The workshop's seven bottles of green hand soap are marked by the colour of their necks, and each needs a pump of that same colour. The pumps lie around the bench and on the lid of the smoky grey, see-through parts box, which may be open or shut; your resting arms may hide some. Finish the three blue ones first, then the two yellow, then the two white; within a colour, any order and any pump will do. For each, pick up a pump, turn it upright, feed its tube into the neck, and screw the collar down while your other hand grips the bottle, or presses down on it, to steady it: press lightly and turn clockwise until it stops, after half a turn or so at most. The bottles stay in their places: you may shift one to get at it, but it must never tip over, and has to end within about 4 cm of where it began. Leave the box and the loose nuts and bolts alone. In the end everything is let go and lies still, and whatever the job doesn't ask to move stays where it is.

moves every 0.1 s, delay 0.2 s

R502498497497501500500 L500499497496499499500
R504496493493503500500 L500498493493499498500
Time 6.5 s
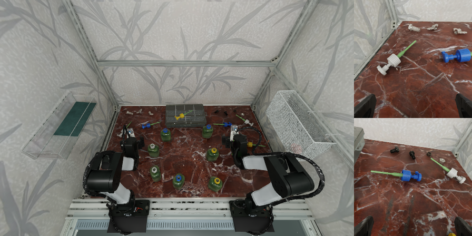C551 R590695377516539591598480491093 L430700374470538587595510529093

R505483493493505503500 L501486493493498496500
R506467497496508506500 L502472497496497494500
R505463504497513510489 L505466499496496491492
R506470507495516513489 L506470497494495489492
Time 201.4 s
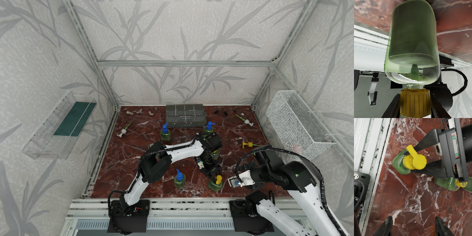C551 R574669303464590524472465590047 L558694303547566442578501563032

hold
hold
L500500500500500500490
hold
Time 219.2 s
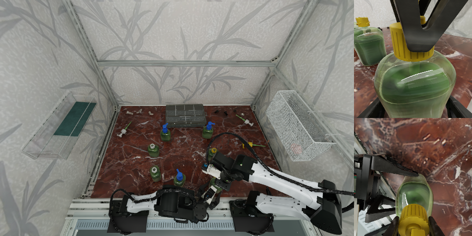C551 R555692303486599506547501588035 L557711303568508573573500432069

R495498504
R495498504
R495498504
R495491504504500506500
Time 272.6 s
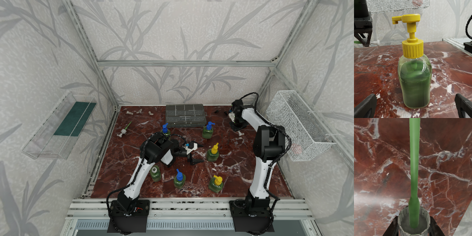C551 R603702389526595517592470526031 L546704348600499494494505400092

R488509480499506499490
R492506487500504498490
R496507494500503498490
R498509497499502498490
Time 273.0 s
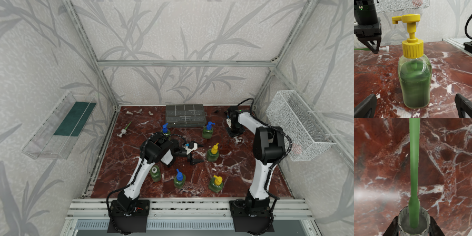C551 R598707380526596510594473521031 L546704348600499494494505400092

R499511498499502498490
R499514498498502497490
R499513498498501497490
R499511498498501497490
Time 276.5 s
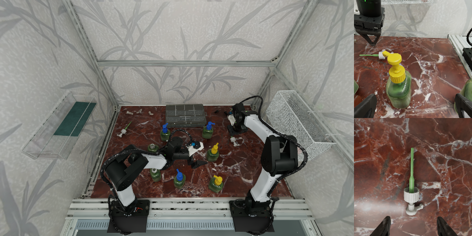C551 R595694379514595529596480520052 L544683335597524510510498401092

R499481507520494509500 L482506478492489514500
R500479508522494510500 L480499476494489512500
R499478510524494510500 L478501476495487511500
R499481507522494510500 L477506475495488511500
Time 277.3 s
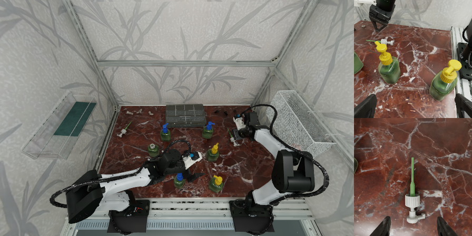C551 R597694377497585553598491520052 L533675316589538525527499404092

R500500507508496504500 L485509486498493506500
R499502506505497503500 L487511487498494506500
R500507503503497502500 L489510490498495505500
R500509502501498502500 L493506492499497503500
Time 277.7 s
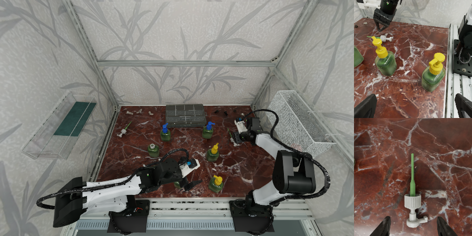C551 R598698376494583555598494519052 L529674308587540528530500405092

R500508502501498502500 L496505494499498502500
R499505504502498502500 L498504494
R499504504502498502500 L499503493499500501500
R499503505502498502500 L500501493
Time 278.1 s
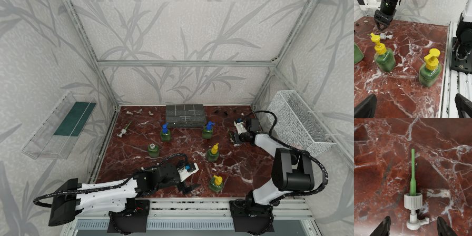C551 R598701375494585553598495519052 L528673306587541529531501405092

R499503505502498502500 L500500493499501500500
R499500505503498502500 L500501495
R500497506504498502500 L500503497
R500495506505498502500 L500504499
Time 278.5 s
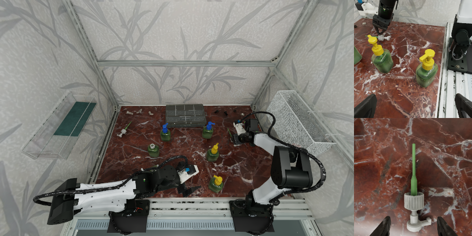C551 R598704375494586550598496520052 L528672303587540528530502405092

R500495506505498502500 L500505499
R499495506505498502500 L500505499
R499495505504497502500 L500505499
R499496504504498501500 L500505500
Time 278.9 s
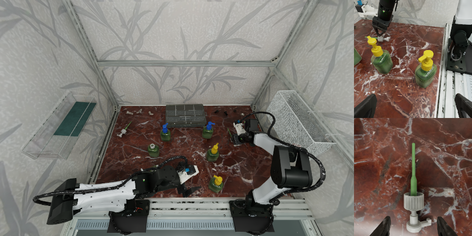C551 R598704376493586551598496520052 L528672303588539528529502404092

R499497502503498501500 L500504500
R499498501 L500503500
R499498500 L500503500
R500497500 L501502500
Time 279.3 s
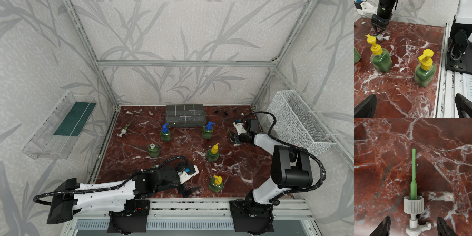C551 R598704377491584553598497521052 L528672303587540528530501405092

R500498500
R500498500
R500498500
R500498500
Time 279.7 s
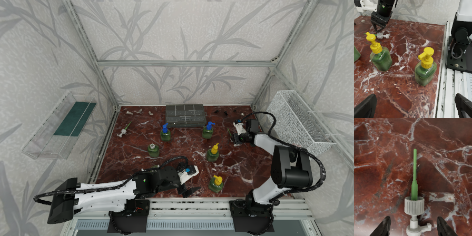C551 R598704377491584554598497522052 L528674303587541528530501405092

R500498500
R501498500
R501498500
hold
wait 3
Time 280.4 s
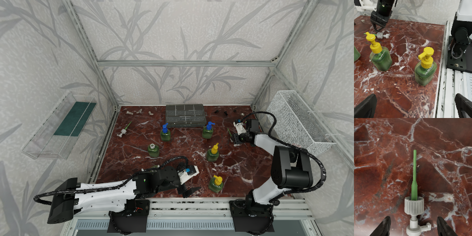C551 R598703377491584554598497522052 L528674303587541528530501405092

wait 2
R501509501497501500500
R501518503494501500500
R501518503494501500500
R501523505493501500500
R501519507494500500500
R501518509495500500500
R500516508495500500500
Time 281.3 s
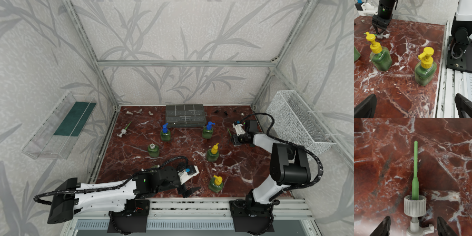C551 R598708376490586549598499522052 L528674303587541528530501405092

R500512506496500500500
R500511507497500500500
R500511506497500500500
R500514506496500500500
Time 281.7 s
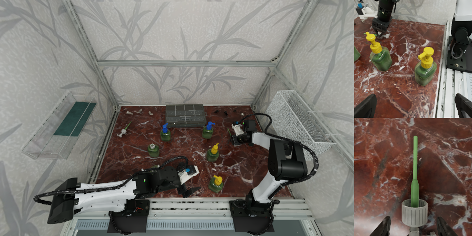C551 R598711377490588547598499522052 L528674303587541528530501405092

R499514506496500500500
R499512507497500500500
R500509506
R499506506
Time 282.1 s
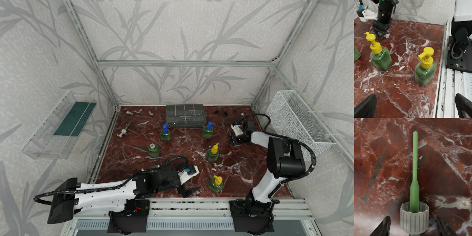C551 R598714378490589544598500522052 L528674303587541528530501405092

R499505506
R499505506
R499505506
R499505504
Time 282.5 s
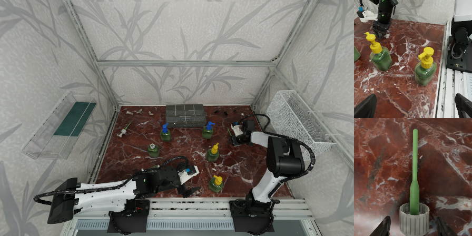C551 R598715378490589544598500522052 L528674303587541528530501405092

R500503502
hold
hold
hold
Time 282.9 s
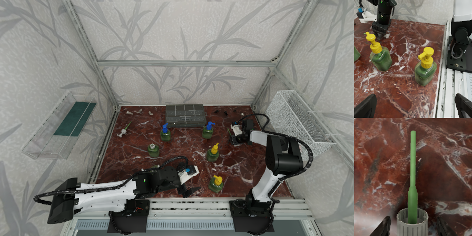C551 R598716379490589544598500522052 L528674303587541528530501405092

hold
hold
R500501499499500500460
R499500499499500500460
R499500499499500500466
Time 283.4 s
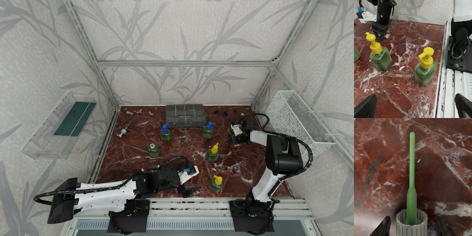C551 R598716379490589544598500522034 L528673303587541528530501405092

R500500498499500500469
R500501498499500500469
R500500498499500500469
R496490492497501503490 L491503500495496503500
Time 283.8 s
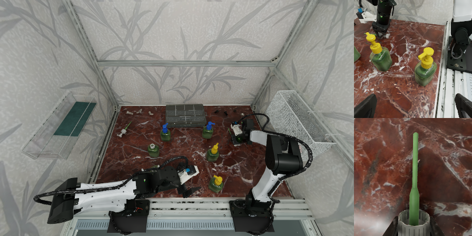C551 R598716379490590543598500522032 L528673303587541528530501405092

R492479485494501505490 L483507500491491507500
R487466481493502507490 L473507498487488509492
R483454481494503509490 L467509497484486511492
R484457486496502509490 L469513498486488512494
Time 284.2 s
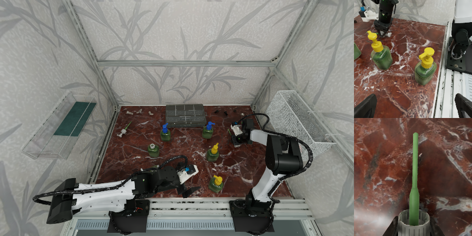C551 R598714376489592537598503520032 L526672302585543529534496406089

R479460488495503511490 L469515497486488512492
R475463488494504512490 L468515495486489513492
R471462488494504513490 L467511494486489512495
R466458491494505515490 L466507493485489511491
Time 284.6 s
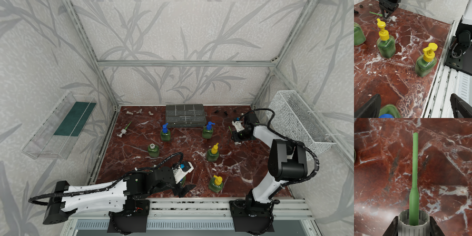C551 R594702375484592535598511517032 L519670301580551532544487411077

R463458493494506516490 L464507493484488512492
R462461494493506516490 L464511492484489513500
R460464492493506516490 L463511492483489513491
R459467491492506516490 L462512492483489514491
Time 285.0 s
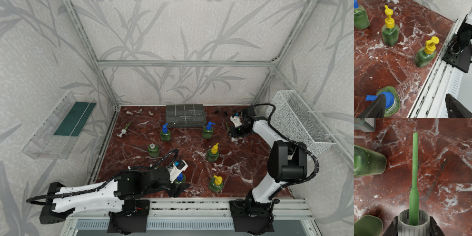C551 R584690376475591532597523513032 L512666299575558532552477418069

R458468491491506517490 L462511491483489514495
R469477492493505513490 L470513492487492512500
R468481492491505513490 L469514491486492512492
R464485491489505514490 L467513490485491513492
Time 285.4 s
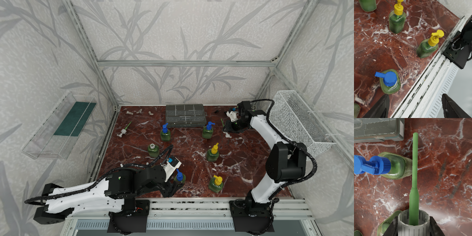C551 R574680376465589530593535507032 L505664297569565530561470427060

R456481493489505515490 L465508489484491513495
R466486494491504512490 L471509491488493511500
R465489490490504512490 L469511491488494512493
R463492487487504513490 L467512491487493513494
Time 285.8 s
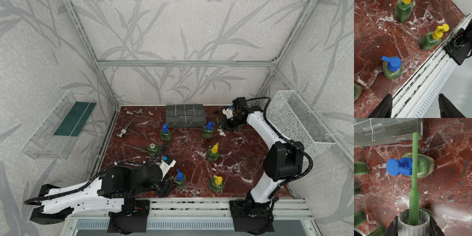C551 R563675376457587525590544501032 L499661295565571527566464434053

R456491486486504514490 L465509491486493514500
R450491484484503514490 L464508491485493513500
R450491482483503514490 L463511492485494515500
R453492482482504513490 L464513491485494515500
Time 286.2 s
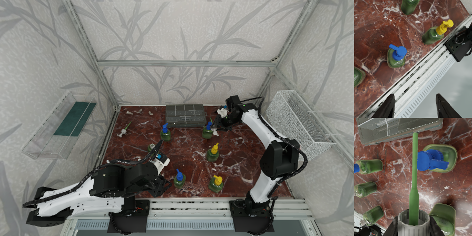C551 R552673373449584518585552493032 L493659294561576525572461442047

R454492480481504512490 L465512490484494514500
R455491479480504512490 L466513490483493514500
R456491478480503511490 L468513491483493513500
R456491477479503510490 L469515491483493513500
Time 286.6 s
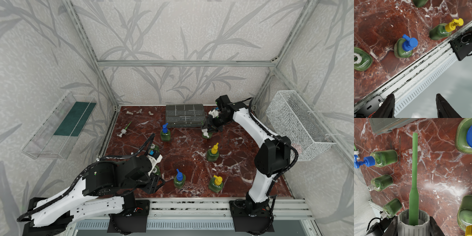C551 R538671370442581507579558482032 L485658295554581522579459455047

R456490475479503510490 L470516490483493512500
R458490475479503509490 L472516490483493511500
R459488473478503509490 L476514493485492508500
R459487474478502508490 L480513497488491505500
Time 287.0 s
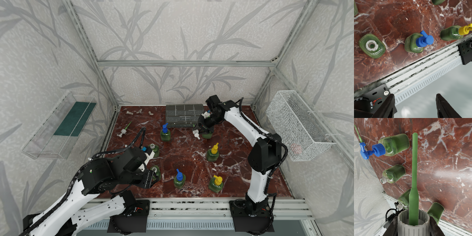C551 R525669364436577495575560471032 L478659297547586521587460470047

R461487474478502508490 L483511498490490503500
R461487472478502507490 L485514499490489502500
R462486470476502506490 L485517499490488502500
R464486471477501506490 L485520498490488502500
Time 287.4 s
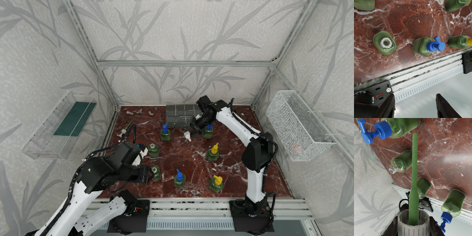C551 R513666359432571483571558459032 L474659301544586525590458485047

R464485469477501505490 L486525496490489502500
R465485467476501505490 L488527496490490501500
R468485469477500504490 L490526496491491501500
R468484468476500504490 L492525493491494501500
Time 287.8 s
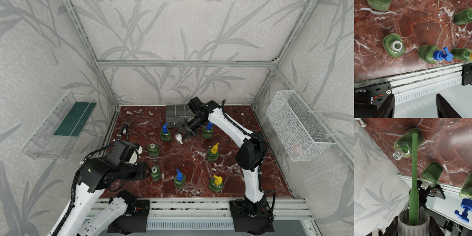C551 R503664352430566473569553450032 L471662304541587528591458499047

R468483466475499503490 L493524490490496501500
R472485468476499502490 L494522489490497501500
R472484465475498501490 L496518488490499502500
R473483463474498500490 L498515488492501501500
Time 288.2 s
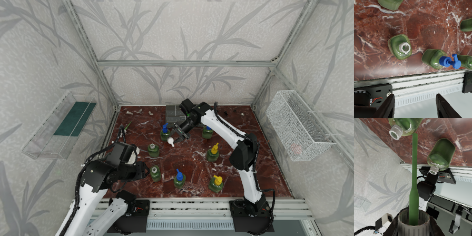C551 R491660343428557461567544440032 L468667305538588529590458508047

R478485467476498500490 L498513488492501501500
R479485464475496499490 L498513488492501501500
R478485462473496499490 L498513487492501501500
R484488469477496499490 L498513488492501502500
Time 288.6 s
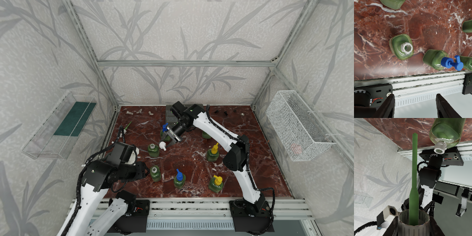C551 R483657335429550450569532435032 L468667305538588529590458509047

R485492466476495497490 L498511488493501502500
R484493466476495496490 L498507490494500501500
R489495474480496496490 L498505493495500501500
R490504475483496495490 L498503495497500500500
